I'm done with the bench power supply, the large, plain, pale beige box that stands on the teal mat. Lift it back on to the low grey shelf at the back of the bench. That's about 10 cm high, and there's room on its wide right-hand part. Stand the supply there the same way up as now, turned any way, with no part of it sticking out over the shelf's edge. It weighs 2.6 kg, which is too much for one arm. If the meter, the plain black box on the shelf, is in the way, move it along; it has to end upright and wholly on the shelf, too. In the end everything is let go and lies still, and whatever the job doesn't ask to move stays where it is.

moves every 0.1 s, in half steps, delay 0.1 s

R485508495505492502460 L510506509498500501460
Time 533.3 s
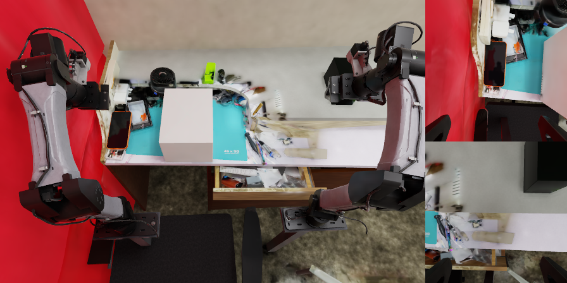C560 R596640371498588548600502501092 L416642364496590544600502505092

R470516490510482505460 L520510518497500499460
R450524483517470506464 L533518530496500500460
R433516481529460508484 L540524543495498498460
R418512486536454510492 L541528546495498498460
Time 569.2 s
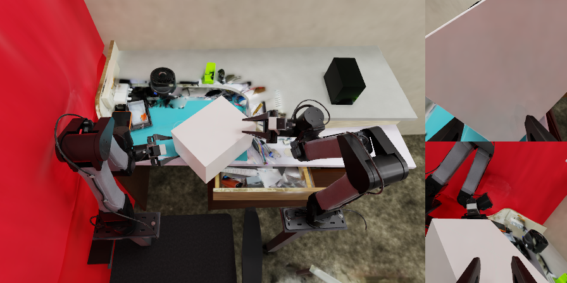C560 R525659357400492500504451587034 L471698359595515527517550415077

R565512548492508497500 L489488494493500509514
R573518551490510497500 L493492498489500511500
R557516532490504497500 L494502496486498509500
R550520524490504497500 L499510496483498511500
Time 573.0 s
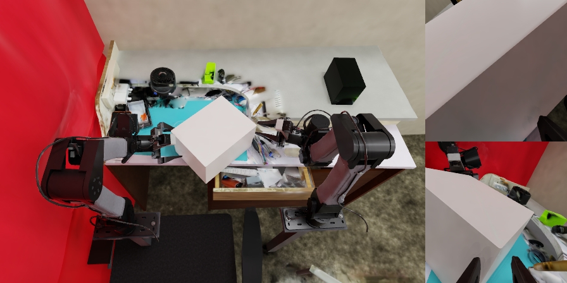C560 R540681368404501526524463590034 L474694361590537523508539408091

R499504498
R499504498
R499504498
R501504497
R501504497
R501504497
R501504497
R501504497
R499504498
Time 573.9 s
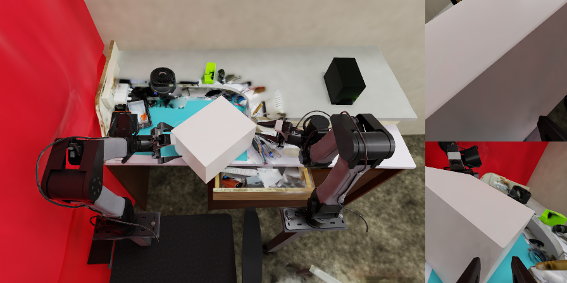C560 R540681368404501527524463590034 L474694361590537523508539408091

hold
hold
hold
R495506504 L500504500
R491510505500496500500 L497508499
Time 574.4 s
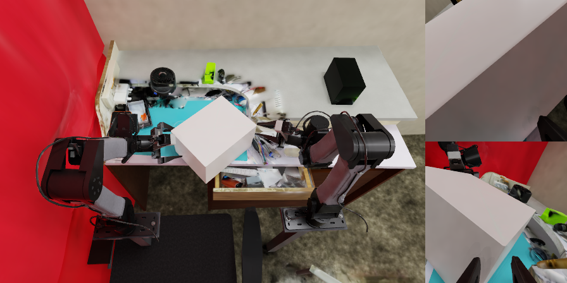C560 R540681368404501527525464590034 L474694361590537523508539408091

R483512500500494500500 L498508501
R480510497500492500500 L501506502
R482500498504492500500 L503508501
R488494502507494502500 L504506500
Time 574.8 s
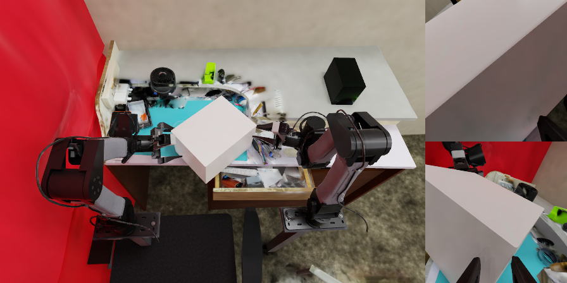C560 R538684367403502525522466592034 L474694361590537523508539408091

R491494499507492502500 L509500512504502500500
R490494497507490502500 L514496520509504501500
R485494489507484502500 L510484537520502503500
R480494482507480502500 L504474550529500504500
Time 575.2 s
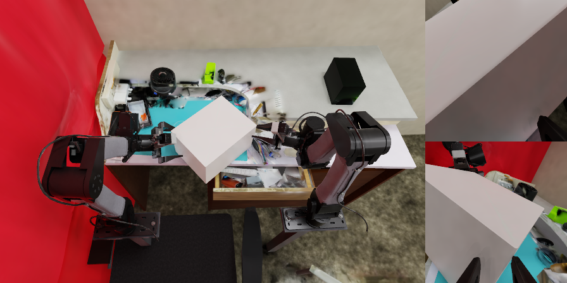C560 R537684367403502525523466591034 L475694363590538523507539408091

R474494478507476502500 L495468560536494504500
R468494472507470502500 L489458577542492503500
R462494478507470502500 L481458584542490503500
R457494482505468502500 L477458586539488502500
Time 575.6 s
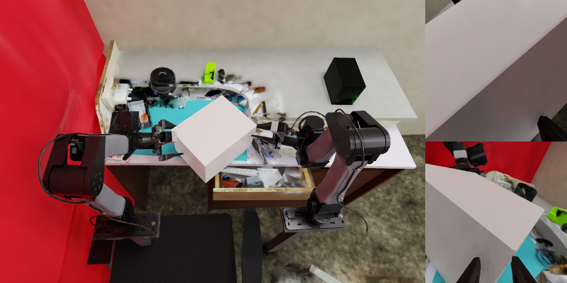C560 R537683369403502524522465591034 L474694365589538525508541409091

R455494483503468503500 L475460585537488501500
R454494486503468503500 L476462578532492501500
R455494487503470501500 L477466575530494499500
R456494491503472501500 L481468569527496498500
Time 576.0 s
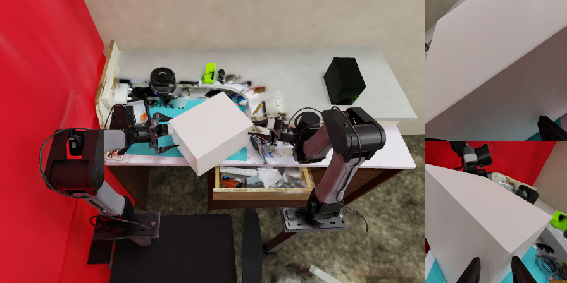C560 R533683371402502521519464591034 L469693374586538534515544412091

R457494493503474501500 L486470565525498497500
R460494496503476501500 L489472562523500498500
R461494500503478501500 L493474560520502497500
R464494501503478501500 L497476559518502497500
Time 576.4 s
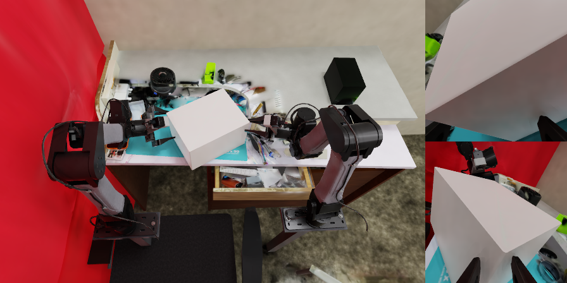C560 R531683374402502518516464592034 L465692382585537538519546413091

R467494502505480502500 L501478553516504496500
R469494503505482502500 L506480549514506497500
R470492501505484502500 L511482541513508495500
R472492500505486502500 L514482535513508495500
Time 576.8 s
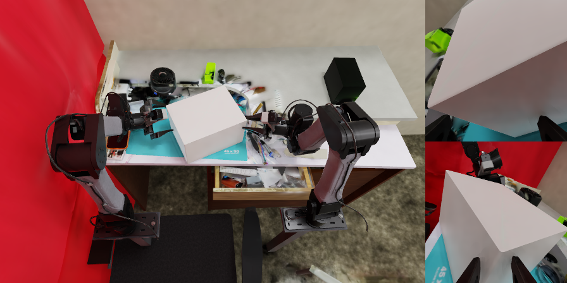C560 R529683376401502516514464592034 L463691389584537540520548414091

R475490497505486502500 L516482520511510496500
R478490493505486502500 L520482512510510494500
R480492488504486500500 L525488493506512493500
R484492485503486501500 L529494480502512493500
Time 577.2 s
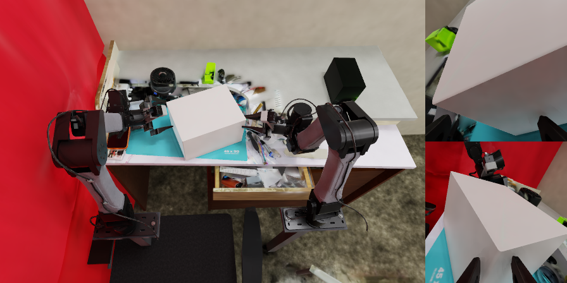C560 R529682377401502516514464592034 L463691391584537540520548415091

R490494485503488501500 L531502469497512493500
R492494486503490501500 L532510460493514492500
R495496487501490502500 L531514452488514492500
R495494487501490502500 L529510457491512493500
R498496488501492502500 L527512458489512494500
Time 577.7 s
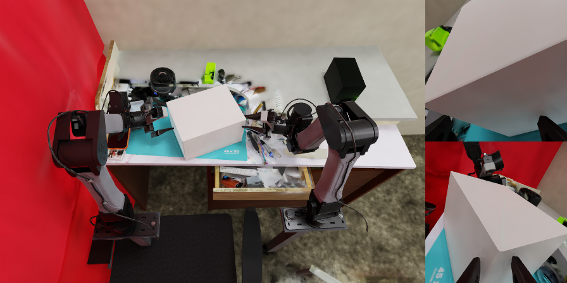C560 R529682377401502516514464592034 L464693389585537538519545413091

R500496489501492502500 L523510459491510493500
R503496490501494502500 L521510460489510494500
R503496490 L520508462492508495500
R505498496501496502500 L516502468494506496500
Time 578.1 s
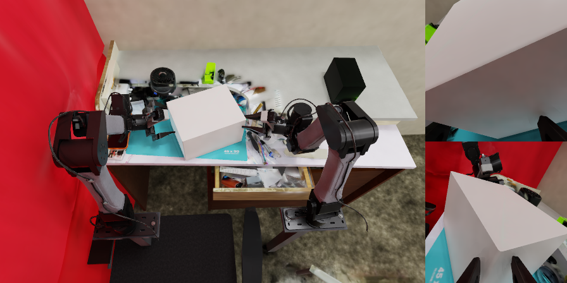C560 R529682377401502516514464592034 L465695386585538535518541411091

R507498502 L513498472494506496500
R508500503501498502500 L510494477496504495500
R505500502 L509494477497504497500
R505500502 L509494479499504496500
